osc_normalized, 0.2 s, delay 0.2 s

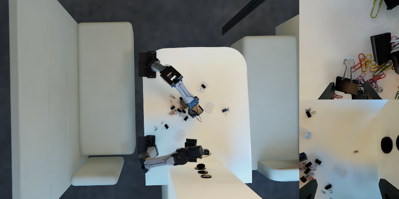R 269 -256 306, 47 -1 -88, 0 -100 2, 92. L 255 33 24, -2 -1 -100, -90 -43 2, 43. Camera -43 46 2005, 2 0 -100, 100 1 2

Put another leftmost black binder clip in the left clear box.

[0.000, 0.000, 0.000, 0.000, 0.000, 0.000, -1.00, 0.000, 0.000, 0.000, -0.003, -0.004, 0.000, 0.07]
